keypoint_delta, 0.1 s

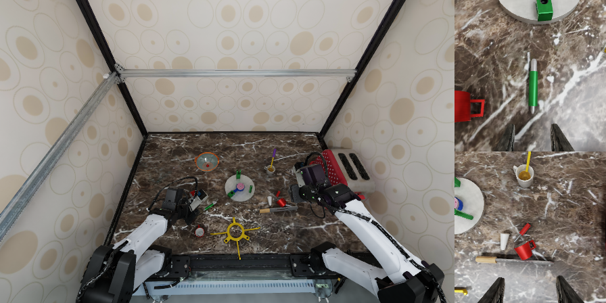R 295 709 370, -8 85 53, 99 0 14, 51. L -118 836 340, 52 75 40, 61 0 -79, 34. Camera 885, 1 77 63, 100 -1 0

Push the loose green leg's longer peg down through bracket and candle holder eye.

R500500500505500500496500499 L501502501507497499503496507
